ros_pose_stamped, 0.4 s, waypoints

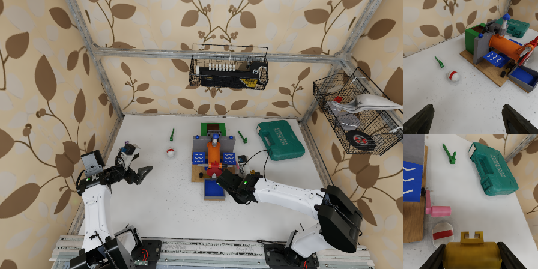R 277 -162 128, 73 -41 -54, -13 -87 48, 60. L 273 289 215, 70 -59 -41, -65 -76 -1, 85. Camera -128 51 879, 64 1 -77, 3 -100 1
right_pose: {position: {x: 0.2766, y: -0.1621, z: 0.1276}, orientation: {x: 0.877, y: 0.043, z: 0.406, w: 0.252}}
right_gripper: {position: 0.0596}
left_pose: {position: {x: 0.2732, y: 0.2891, z: 0.2151}, orientation: {x: 0.789, y: -0.290, z: 0.510, w: 0.184}}
left_gripper: {position: 0.0853}

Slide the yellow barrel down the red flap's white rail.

right_pose: {position: {x: 0.2381, y: -0.0696, z: 0.1204}, orientation: {x: 0.851, y: 0.098, z: 0.485, w: 0.174}}
right_gripper: {position: 0.0184}
left_pose: {position: {x: 0.2730, y: 0.2888, z: 0.2149}, orientation: {x: 0.789, y: -0.291, z: 0.510, w: 0.184}}
left_gripper: {position: 0.0861}
